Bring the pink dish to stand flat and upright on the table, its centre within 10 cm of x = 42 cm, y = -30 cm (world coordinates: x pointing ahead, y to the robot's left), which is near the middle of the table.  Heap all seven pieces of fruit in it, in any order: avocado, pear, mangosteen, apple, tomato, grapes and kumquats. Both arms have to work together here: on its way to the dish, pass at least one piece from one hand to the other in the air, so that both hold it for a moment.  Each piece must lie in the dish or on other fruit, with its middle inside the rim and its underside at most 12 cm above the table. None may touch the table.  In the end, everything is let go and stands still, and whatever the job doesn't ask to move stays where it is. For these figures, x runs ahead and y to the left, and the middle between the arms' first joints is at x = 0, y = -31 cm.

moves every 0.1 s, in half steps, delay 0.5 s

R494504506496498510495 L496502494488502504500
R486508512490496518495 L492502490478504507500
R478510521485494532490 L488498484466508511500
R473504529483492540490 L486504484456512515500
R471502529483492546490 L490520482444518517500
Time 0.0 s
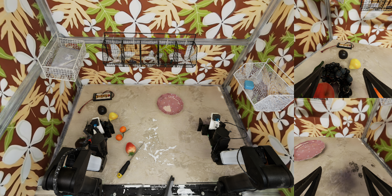C551 R600690367509525596599494492097 L442688361476518595597497525096

R471508527479492551490 L493538476434522520500
R469512525477494551490 L493544470430526518500
R467512527475494551490 L495538466432528518500
R467516527473494551490 L495528466438530515500
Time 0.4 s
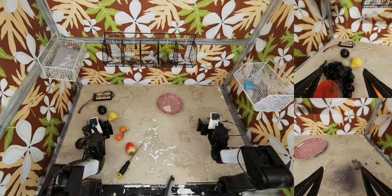C551 R598693369504532595600504495084 L440685358475524594597501525096

R469522525471494551490 L497520464442532513500
R469524523469494551490 L497514464444534511500
R466520521469494551490 L495510466446536509500
R465516523469494551490 L497510466446538507500
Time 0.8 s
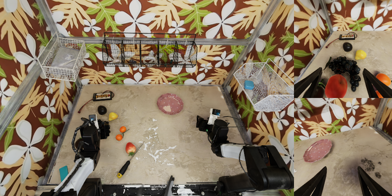C551 R594693374493540591597526496070 L436688356479548585598515515096

R465514523469496551490 L497510464448538505500
R465516523469496549490 L499506462450540503500
R466516521469496549490 L499504462450542501500
R466514521467496549490 L497504460452542499500
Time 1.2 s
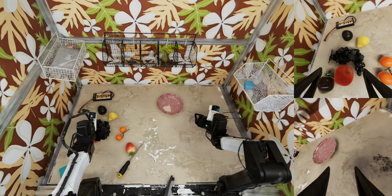C551 R589697378481549585588547493055 L434689352485568571597523498096

R466512521467496549494 L499502460452544497500
R467510523467496547500 L503502462460538495500
R468510519469496545500 L507500466468534495500
R476508511475496535500 L509498472478524495500
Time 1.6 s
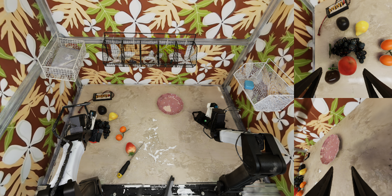C551 R585699382467555577575564486040 L431690348493584554595522478096

R478506509477496531500 L510496480486516494500
R480502508481496526500 L510492488492510494500
R482502512481496524500 L508490492496506494500
R484502510483496524500 L506490496498504494500
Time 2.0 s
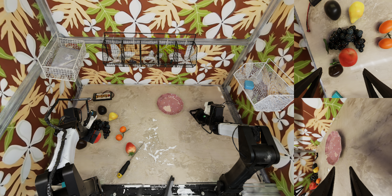C551 R580701386454557568560576476035 L429691344500593536590516459096

R484502510483496524500 L504490498498504496500
R484504508481498522500 L504492500
R488502506486498518500 L504496498
R492498502490498512500 L504500498
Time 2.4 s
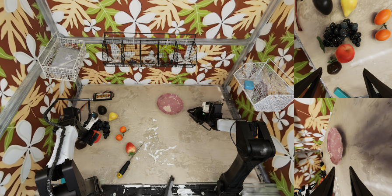C551 R577703388447557562550581469035 L429692342503595531587513453096

R496498500494498508500
R498496502496498504500
R498496504
R500496504
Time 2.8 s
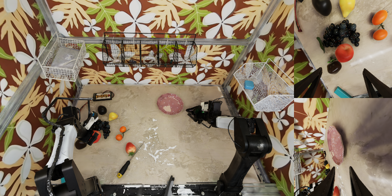C551 R575704389441556558542583462035 L430691342505595530587511451096

hold
hold
hold
hold
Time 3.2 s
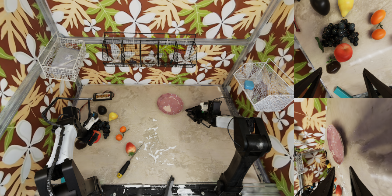C551 R575704389440556557541583461035 L430691342505595530587510451096

hold
hold
hold
R490504508
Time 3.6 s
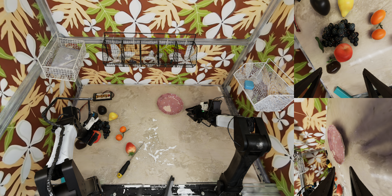C551 R575704389439556556540583461035 L430691342505595530587511451096

R482510514
R474516521
R471516525
R467516529
R469514531506500498500
R481508526506502498500
R485506522506502498500
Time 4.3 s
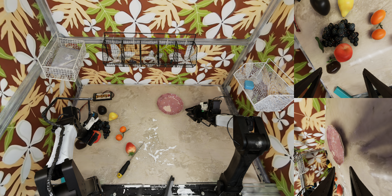C551 R574705390439557555540582459035 L430691342505595530587510451096

R486504520506504498500
R483506522506504498500
R484506518506502498500
R486506518506502498500
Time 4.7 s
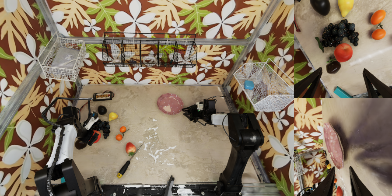C551 R570709393437557553540582459035 L430691342505595530587511451096

R486504518506502498500
R484504520506504498500
R484504516506502496500
R488500514506502496500
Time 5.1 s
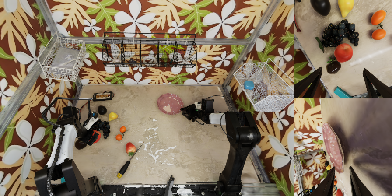C551 R568711395437557554539582459035 L430691342505595530587511451096

R494498510506504498500
R496496510506504498465
R496496508506504498465
R496500506504502496487
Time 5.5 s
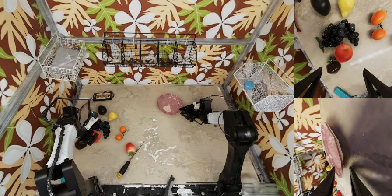C551 R566712397437556554539582459035 L430691342505595530587511451096

R498500504
hold
hold
hold
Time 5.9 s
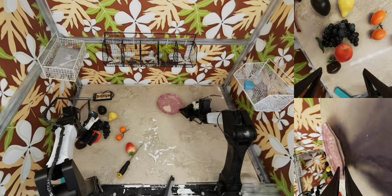C551 R566712398437556555539583461003 L430691342505595530587511451096

hold
hold
hold
R500478498 L500518504500502500500
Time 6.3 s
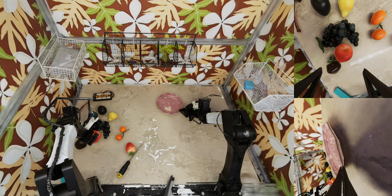C551 R565712398438556555540583461003 L430691342505595530587511451096

R500456498 L502536510500506502500
R486440490498486496498 L504560516500510502500
R474426483494470492498 L508582516498514504500
R457432471496456492498 L512592518498514504500
R439440459498442494498 L511590522502512504500
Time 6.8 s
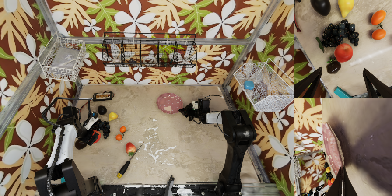C551 R565712398438556556540583461003 L430691342505595530587511451096

R425448448500434500498 L507572522504508504500
R419454444500428506498 L504556518504506504500
R419462446500428512498 L502534512504504502500
R425468450502430518498 L504522502
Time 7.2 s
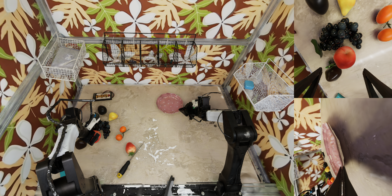C551 R564709398439563548549577460003 L430702345506596529584511447096

R427466448503430524498 L506518494500502500495
R423466442501430528498 L508522488498502500495
R412464434499436530498 L510522486496502500490
R410464428499442532498 L510522484494502498490
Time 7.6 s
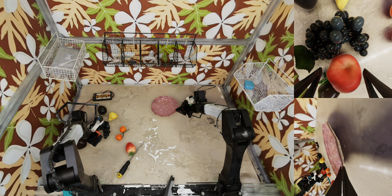C551 R556707393433568529561574471003 L430709349505595530583513446096

R428460436497456530498 L510520484494502498490
R439468445495470528498 L508518482494502498490
R451474459495484526498 L508516484496502498490
R455478465495490524498 L508516484496502498490
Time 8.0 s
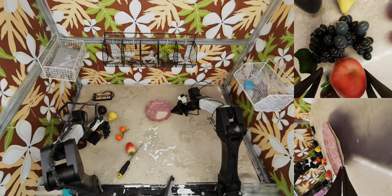C551 R547708391426566510565575491003 L430709350504594533583515447089

R463478469495492524498 L508514486496502498490
R471482473494492520498 L506510490496502498490
R477486475494492518498 L506510490496502498490
R481492476492494516498 L506510490496502500490
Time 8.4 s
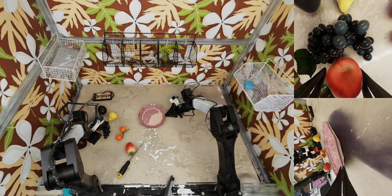C551 R539709384423564499564577501003 L430710350504595532583514446073

R483492476492494514498 L506510490496502498490
R485496476492494514498 L506510490496502498495
R485502476492494514498 L506510488496502498495
R487508476490494512498 L506510488496502498495
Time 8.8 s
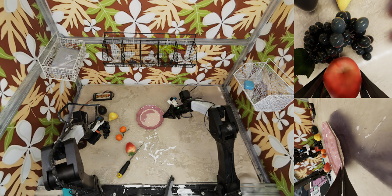C551 R536710383421561499561579502003 L430711350504595532583514446067

R487508476490494512498 L506510490496502498505
R489508476490494510498 L506510490
R491506476490494508498 L506510490
R491504476490494508498 L506510490
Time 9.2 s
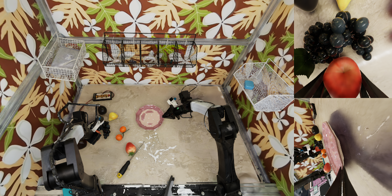C551 R535710383420560499560580503003 L430711350504595532583514446067

R491504476490494508498 L506510490
R491504474490494508532 L506510490
R493504476490494506532 L506510488
R496502480492494506521 L506510488
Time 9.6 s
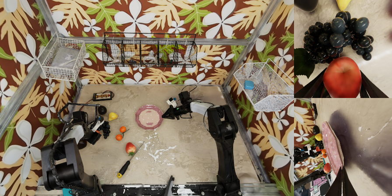C551 R535711383419558499558581503003 L430711350504595532583514446067

R500498490494498504500 L506510490
R506498496 L506510488
R506500498 L506510488
R506502500 L506510488
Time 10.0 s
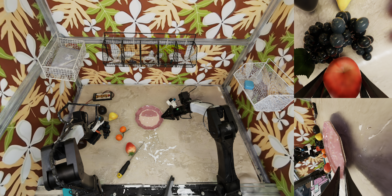C551 R534712382418557497557582503033 L430711350504595532583514446067

R506502500 L506510490
R504500502 L506510490
L506510490
L506510490
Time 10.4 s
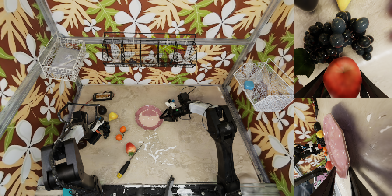C551 R533711380416554494554584502033 L430711350504595532583514446067

L506510488
L506510488
L506510488
R518488504 L506490486
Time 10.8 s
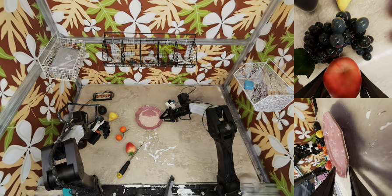C551 R533712380416555494555584501033 L430711350504595532583514446067

R536476503 L506470482
R556462505 L509442478494502494500
R566446510 L516412480494502492500
R550440511508498502500 L512412492498500492500
R544422507526494505540 L536422497496500486500
R542410497540492509540 L560442493489500478500
R536404483554492511540 L582454494485500472500
R527408473560492511524 L590456500485496468500
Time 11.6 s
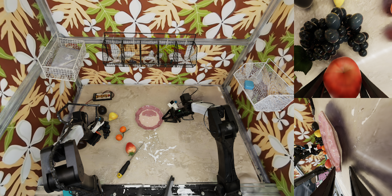C551 R540713379418556492556582496033 L431707347506596528583511445067

R509420472566492510514 L592464502483494466500
R495426476570492510500 L592470502481492464500
R488432480572494508500 L592470502479492462500
R482432484574494508500 L592466504479490462500
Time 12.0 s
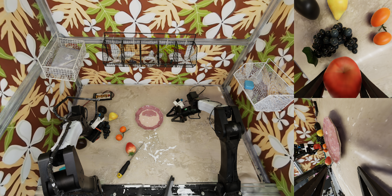C551 R548705378417556497556583505082 L437698347511596525582505443067

R480432488576494506500 L594464506479492460500
R476434489578496504500 L596464504479492460500
R478436489578498502500 L596464502477492461500
R480436490578502502500 L596462502475492459500
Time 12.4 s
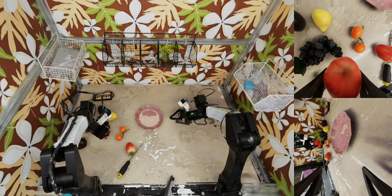C551 R550698369415553509553581526095 L451695348524595518582490443067

R482432494580504500500 L596460504475492459500
R484430494580504500500 L596460504475494459500
R484428492580506500500 L598458504475494459500
R484426492580508498500 L598458504473494459500
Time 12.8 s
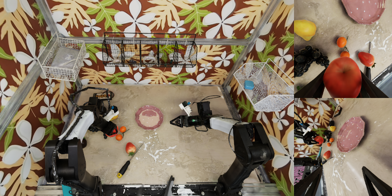C551 R547693361413546520549571550095 L464693350538592510580472446067

R484426488580510498500 L598456504473494459500
R484422486580512498500 L598454504473494459500
R486418482578512498500 L598454504475496459500
R486416480578514498500 L598452508475496459500
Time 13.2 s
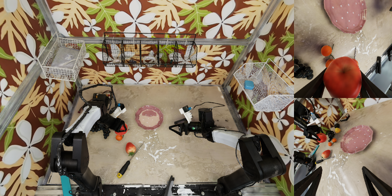C551 R545689355413539531549554569095 L477690351553585501575454452067

R490418484570516500500 L598452512477496461500
R492426490560516501500 L598450514477496461500
R500440506544516503500 L596448512479496460500
R504450516532514505500 L590448512479496462500
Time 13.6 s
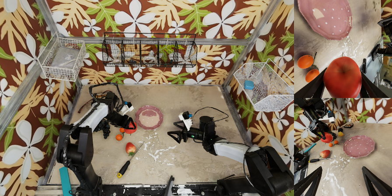C551 R541684347414531541549530582095 L491688351565576492567438459067

R506460520522512505500 L568452512483498470500
R504462518518510506500 L560454513487498472500
R504464516516508506500 L552456513489498476500
R502464514516508506500 L550460509489500476500
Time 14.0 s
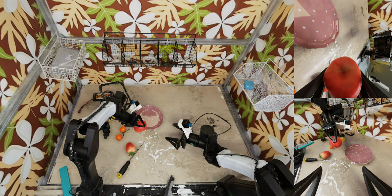C551 R538678341415522547550508586095 L505686352575565485558425467067

R502466512514506506500 L546462509491500478500
R500470508512504506500 L540464509492500480500
R500480504508502504500 L534464507494502482500
R498488502 L532464507496502484500
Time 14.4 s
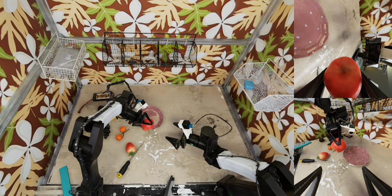C551 R539677343416521550552505585095 L514683354581556483551419473067

R498496500 L530464507496502484500
L530464505496502484500
L528466505496502484500
L522468505498502486500
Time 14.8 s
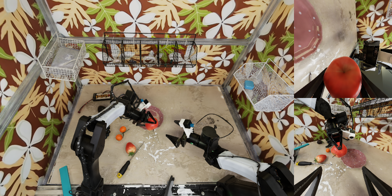C551 R539674344417516554555501584095 L518683354583552481547415476067

L516468506498504488500
L512470504500504488500
L512470504500504488500
L510472500498504490500
